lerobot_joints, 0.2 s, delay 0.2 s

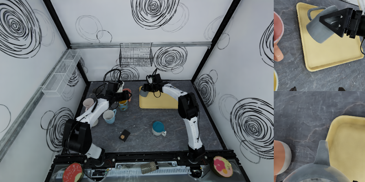R joints 21 132 109 -23 -19 21, 542 -28 107, 48 54 -69, 27 -84 -47, 73. L joints -17 87 65 -20 23 -26, 392 118 207, 55 -58 -60, -22 -79 57, 44. Camera -131 69 875, 65 -2 -76, -3 -100 0
{"right_j1.pos": 21.4, "right_j2.pos": 132.5, "right_j3.pos": 108.6, "right_j4.pos": -23.4, "right_j5.pos": -18.8, "right_j6.pos": 21.4, "right_grip.pos": 77, "left_j1.pos": -17.3, "left_j2.pos": 87.0, "left_j3.pos": 65.4, "left_j4.pos": -19.7, "left_j5.pos": 22.8, "left_j6.pos": -25.9, "left_grip.pos": 47}

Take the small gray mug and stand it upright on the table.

{"right_j1.pos": 19.1, "right_j2.pos": 121.8, "right_j3.pos": 97.2, "right_j4.pos": -12.1, "right_j5.pos": -33.7, "right_j6.pos": 41.1, "right_grip.pos": 33, "left_j1.pos": -16.3, "left_j2.pos": 74.8, "left_j3.pos": 45.1, "left_j4.pos": 13.8, "left_j5.pos": 30.3, "left_j6.pos": -39.8, "left_grip.pos": 47}
